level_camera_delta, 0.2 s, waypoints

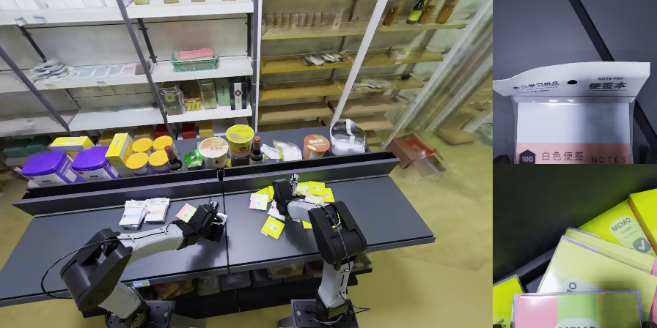R 204 813 502, 35 65 68, 90 -2 -44, 88. L -154 827 351, 17 86 49, 94 0 -34, 88. Camera 854, -1 76 65, 100 1 0

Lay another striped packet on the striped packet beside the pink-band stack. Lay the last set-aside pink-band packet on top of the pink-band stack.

R501504500498498500501 L493512492496501502501
